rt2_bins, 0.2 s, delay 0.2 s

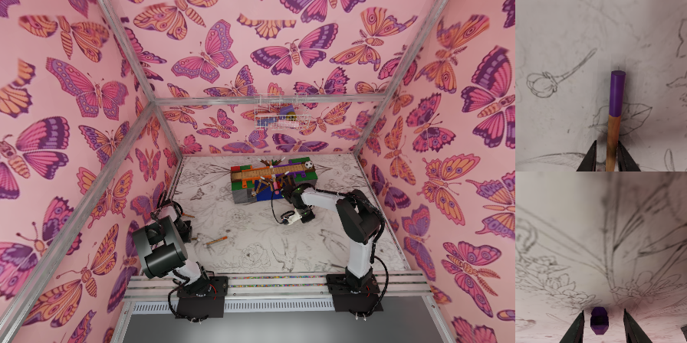R 296 -174 16, 12 -37 -92, 96 29 0, 35. L 190 401 14, -6 -8 -100, 99 11 -7, 18. Camera -121 73 886, 64 0 -77, -2 -100 -1

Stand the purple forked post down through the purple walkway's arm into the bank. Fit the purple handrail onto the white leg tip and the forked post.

0 128 128 128 128 128 128 155 128 128 128 128 128 128 206
